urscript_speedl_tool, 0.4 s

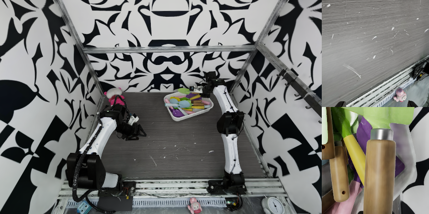R 305 741 730, -10 84 53, 12 -52 85, 24. L -117 711 354, 64 77 -1, 77 -64 1, 60. Camera 884, 0 78 63, 100 0 0

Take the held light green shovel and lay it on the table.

speedl(in_tool([0.003, 0.000, -0.014, 0.00, 0.00, 0.00]), a=5) # right
rq_move(255) # right
speedl(in_tool([0.000, 0.000, 0.000, 0.00, 0.00, 0.00]), a=5) # left
rq_move(96) # left
